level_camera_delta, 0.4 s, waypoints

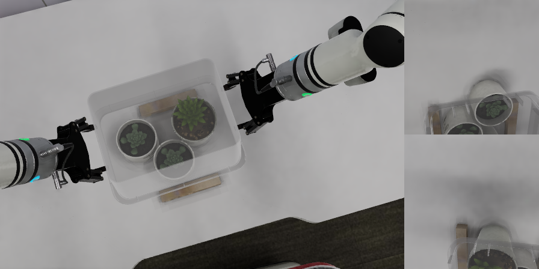R 58 795 242, -50 87 0, 32 18 -93, 64. L -175 788 166, 33 90 28, -29 -19 94, 64. Camera 986, 0 97 24, 100 0 0

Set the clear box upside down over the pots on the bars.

R489520497501499501499 L512521503500501499500
